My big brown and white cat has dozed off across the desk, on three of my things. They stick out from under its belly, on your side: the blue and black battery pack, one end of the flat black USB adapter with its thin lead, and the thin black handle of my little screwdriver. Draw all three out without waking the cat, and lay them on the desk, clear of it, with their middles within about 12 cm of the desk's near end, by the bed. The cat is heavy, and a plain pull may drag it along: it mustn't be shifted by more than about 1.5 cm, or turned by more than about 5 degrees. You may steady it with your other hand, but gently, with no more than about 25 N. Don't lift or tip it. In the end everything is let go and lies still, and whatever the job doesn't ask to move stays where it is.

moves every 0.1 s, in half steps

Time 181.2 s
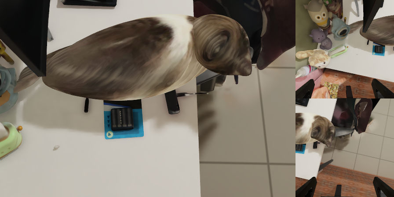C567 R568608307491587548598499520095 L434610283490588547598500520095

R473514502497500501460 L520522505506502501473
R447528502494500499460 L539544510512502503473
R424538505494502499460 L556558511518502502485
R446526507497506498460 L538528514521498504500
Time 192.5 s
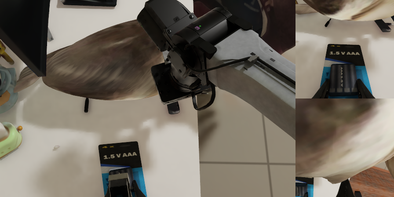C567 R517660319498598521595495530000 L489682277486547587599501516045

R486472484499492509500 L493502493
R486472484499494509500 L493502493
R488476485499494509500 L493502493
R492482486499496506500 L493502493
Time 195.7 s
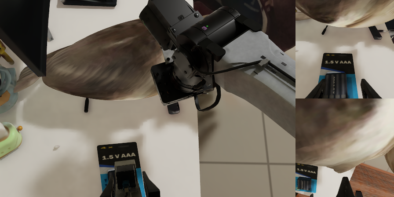C567 R516656317494598521595499532000 L493674281487552585599503514054

L559468572511494502489
L564468575514494497500
L570466581519494493500
L568468580520492491500
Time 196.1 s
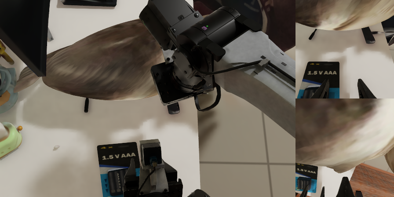C567 R516656317494598521595499532000 L501676289484553583599508514048

L569474583521492489500
L569474583522492488500
L566476580522492488500
L550472564522492488500
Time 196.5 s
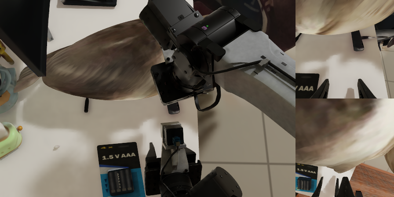C567 R516656317494598521595499532000 L510679298484553583599508514048

L539472559522492488500
L531476557521492489500
L530478558521492489500
L527478555521492489500
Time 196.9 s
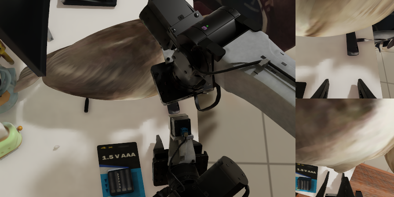C567 R516656317494598521595499532000 L513682302483553583599509515048

L525472551520494487500
L524470548520494487500
L523468547522494488500
L524470545522494488500
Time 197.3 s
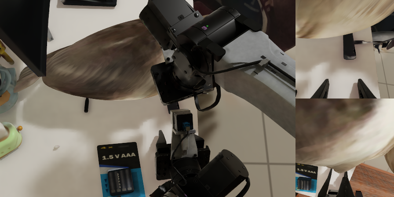C567 R516656317494598521595499532000 L514683305484553583599507515048

L522472544521492489500
L518474539518492490500
L514474534517492492500
L511474528517494492500
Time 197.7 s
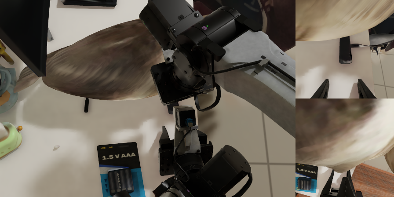C567 R516656317494598521595499532000 L516683307484552584599506515048

L509474527516494493500
L510474525516494493500
L509474524516492493500
L507474523516494493500
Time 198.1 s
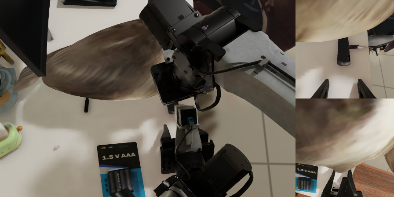C567 R516656317494598521595499532000 L517683308485551585599505515048

L505474519513494494500
L502478513512494496500
L502484508508496498500
L501492503
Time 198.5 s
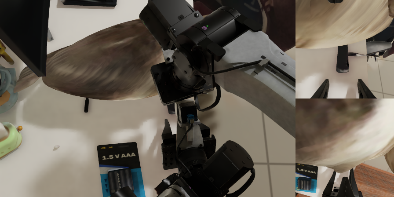C567 R516656317494598521595499532000 L517680310483546587598502518048

hold
hold
hold
L501502498
L501502498
L501502498
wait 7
R496514510 L497510512
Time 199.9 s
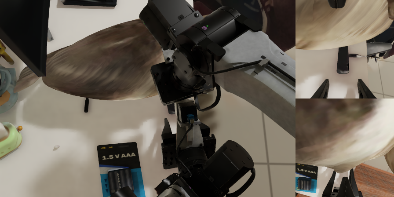C567 R516656317494598521595499532000 L517680311483546587598502518048

R496526518 L493518526
R494524517 L494516525
R495522520 L496514530
R492514528507500504500 L502506532501502494500
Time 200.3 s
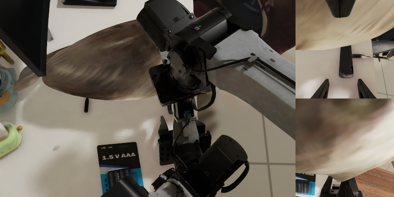C567 R515660317495598519595498532000 L515683313482547586598504518048

R490512531509500505500 L504504531502502492500
R487508537512500507500 L501504529501502494500
R483504539515500507500 L498506527
R483502543516500508500 L496506526
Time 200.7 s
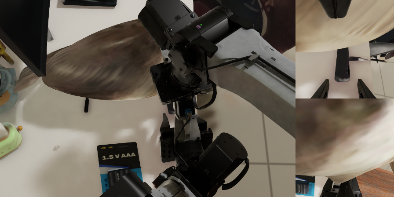C567 R516660318495598519595498532000 L516683315483546587598502518048

R481500547518500509500 L494508525
R478498550520500510500 L493508524
R476496554520500510500 L490510524
R476496554520500510500 L489510521
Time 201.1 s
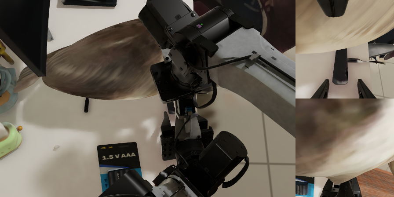C567 R516660319496598520595498532000 L517683316484545588598501518048

R476496551520500510500 L490510520
R477496549519500512500 L488510516
R475496548519500512500 L488508516
R476498546519500512500 L488510516
R476496546519500512500 L488510516
R476498546519500512500 L488510516
R476498546517500511500 L486510515
R476498546517500511500 L486504510505500503500
R476498546519500512500 L486498508514500504500
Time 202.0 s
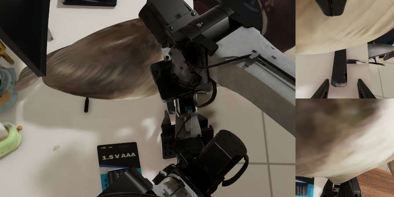C567 R516660319496598520595498532000 L517683317484544588599501517048

R476498546517500511500 L485500509514500504500
R476498546517500511500 L483502508510500504500
R476498546519500512500 L485502505505498503500
R476498546519500512500 L486502503
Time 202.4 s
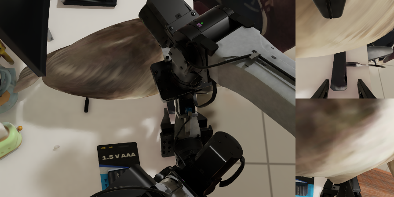C567 R516660319496598520595498532000 L517683318485541590599501516048

R476496546519500512500 L486504501
R476498546519500512500 L486504501
R476498546519500512500 L486504501
R476498546519500512500 L486502501
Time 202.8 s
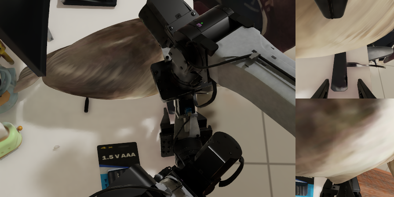C567 R516660319496598520595498532000 L517683318485540590599501516048

R476498546519500512500 L488504500
R476498546519500512500 L490504501
R476498546519500512500 L493504500
R476498546519500512500 L496502500
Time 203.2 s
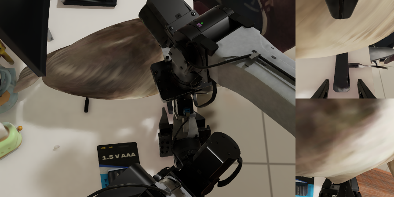C567 R516660319496598520595498532000 L516683318484539591599501517048

R476498546519500512500 L496504500
R476498546519500512500 L496502500
R476498546519500512500 L496502500
R476498546519500512500 L496502500
R476498546519500512500 L496502500
R476498546519500512500 L496502500
R476498546519500512500 L496502500
R476498546519500512500 L497502498
R476498546519500512500 L497502498
R476498546519500512500 L498502499
R476498546519500512500
R476498546519500512500 L498502499
R476498546519500512500
R476498546519500512500
R476498546519500512500
R476498546519500512500 L498502499500500500460
R476498546519500512500 L500502500500500500460
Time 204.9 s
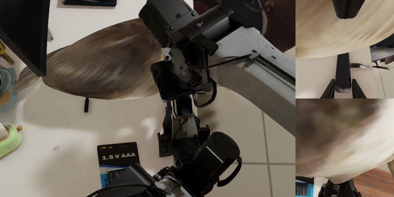C567 R516660319496598520595498532000 L515683318483539591598501517027

R476498546517500511500 L500502500500502500471
R476498546517500511500 L501502498500502500476
R474498545519500512500 L503502499500502500476
R474498545519500512500 L501502498500502500476
R479492557523502509500 L502502497
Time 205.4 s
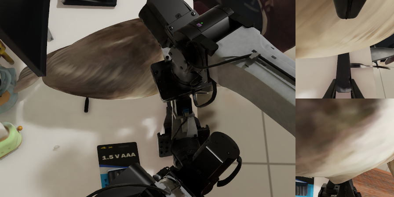C567 R516660319496598520595497532000 L515683318484539591598501517024

R481490566527504510500 L501500494
R484486572530504509500 L502500492
R483486574530504509500 L502500492
R485484578532506508500 L504500486
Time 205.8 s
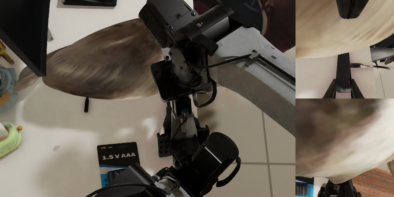C567 R516660319496598520595497532000 L515683318484539591599501517024

R486482583534506509500 L504500482
R487480586535508508500 L505500480
R485480585534508509500 L507500474
R485480585534508509500 L506500468
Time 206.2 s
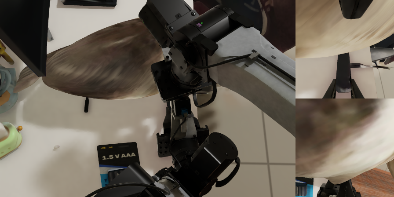C567 R516660320496598521595497532000 L515683318484539591599500517024

R485480585534506509500 L504500470
R485480585536506510500 L503498472
R484480584536506510500 L503498472
R484480584534508509500 L503498472
R484480584534508509500 L503498472
R484480584536508510500 L503498472
R484480584536506510500 L503498472
R484480584536506510500 L503498472
R482480583536506510500 L505498473
R484478587536508510500 L505498465
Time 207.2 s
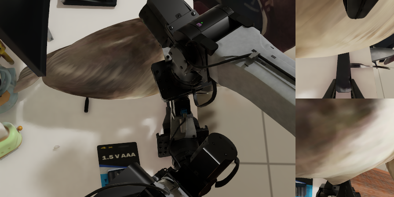C567 R517660320497598521595496532000 L515683318485539591599500517024

R485476589538508511500 L506498459
R485476589538508511500 L506498459
R485476589538508511500 L508496456
R485476589538508511500 L510496450
R483476588538508511500 L510496450
R483476588538508511500 L511496452
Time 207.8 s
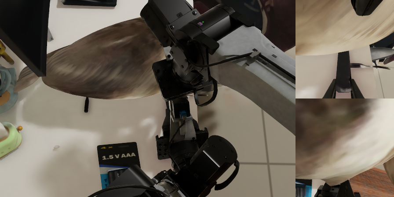C567 R517660320497598521595496531000 L515683316485539591599499517024

R481476587538506511500 L512496458
R480474586538506511500 L510498461
R478474585537506513500 L509498463
R478474585537506513500 L510498464
R478474585537506513500 L509498463
R478474585537506513500 L510498464
R478474585537506513500 L510498464
R477476580535504512500 L512498454
R475478574532504513500 L514498443
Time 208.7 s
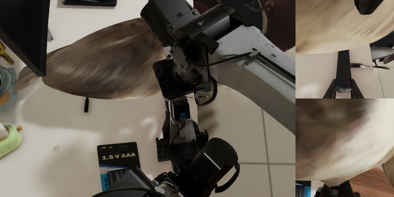C567 R518660321498598521595495531000 L515683315484539591599499517024

R474478573532504513500 L514498431
R473480570531504514500 L520494425
R464474562529500518500 L522494441
R460478553524498517500 L522492450
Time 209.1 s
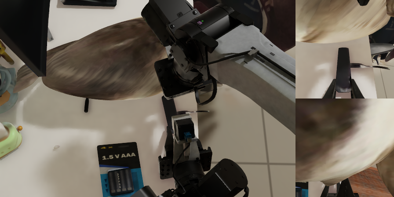C567 R519661322500597522595493530000 L515683306481538591598502519024

R457484535516496519500 L522488445
R452490520511494521500 L527484441498504496490
R467480496504496517500 L519478427498506496490
R482472475499498513500 L512470416499506494490
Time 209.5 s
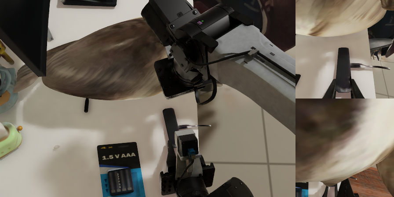C567 R519661322500597522595493530000 L515683297481539590598506518024

R486468470497498512500 L507468427500504493490
R487440464497498512500 L500468439504504490490
R494416461498498511500 L494470449506502487490
R501402461499500506500 L488472450506504487490
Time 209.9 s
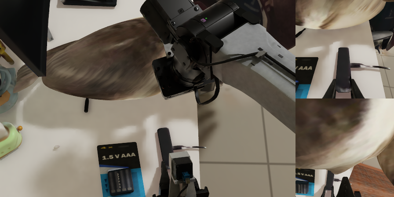C567 R517655320496597522595497531000 L511682287482542589598509516024

R518398459 L491472450507504485490
R536404454501502503500 L495472447507506485490
R545416450 L497472451508506484490
R563426452501504503500 L507480469508504484490
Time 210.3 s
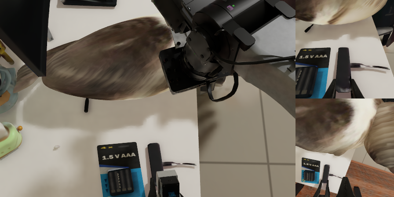C567 R519641316494597525595499530000 L506682279485543589599509513024

R576434460505506503500 L516486486508502484490
R584444463507506504500 L524492496508502484490
R587452462506504501500 L525496497507502485490
R582460462506502501500 L527498498507502488490
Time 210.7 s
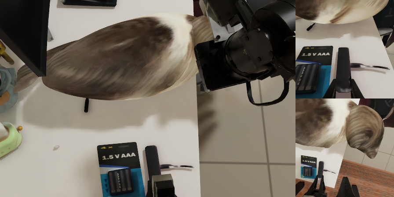C567 R531631314492595532597500525000 L505683278485542590599507514024

R574468464504500500500 L527500498505502489490
R553480467 L528500496505504489490
R542484470500496500500 L528500496502506489490
R536488473500496500500 L529498495502506489490
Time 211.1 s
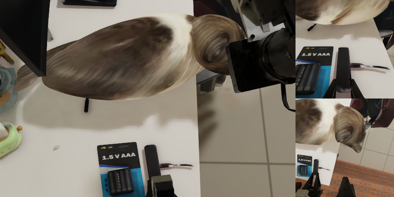C567 R540626312493593535597499523000 L505683279484540590599506515024

R538488472 L528498493499506490490
R534486472502498501500 L528498493499506490490
R528490473 L528498493499506490490
R523494474 L525498494499506490490
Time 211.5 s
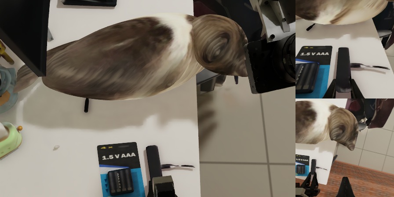C567 R545623311493592538598498522000 L506683278485540591599505514024

R520496475499498502500 L521498496500504493490
R519496477 L517498499499502494490
R519496477 L512498500
R516496477 L506498501
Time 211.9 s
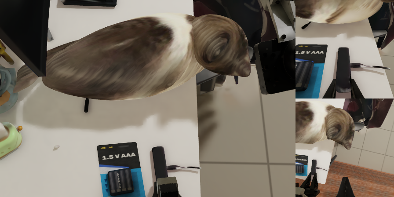C567 R547622310493592539598498521000 L509683278488541591599501512024

R511498479
R506500478
R504500479
R503498480
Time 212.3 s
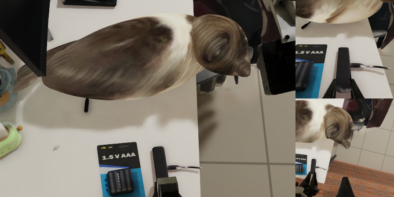C567 R548622310493592538598498522000 L509683278488541591599501512024

R503498480
R503500480
R503500483
R502502489
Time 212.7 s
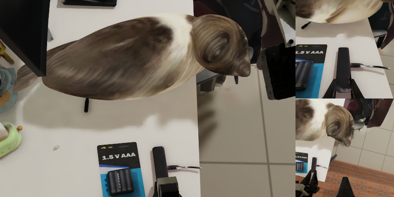C567 R548622308492592538597499522000 L509683278488541591599502512024

R500504496
R500506500
R500504500
hold
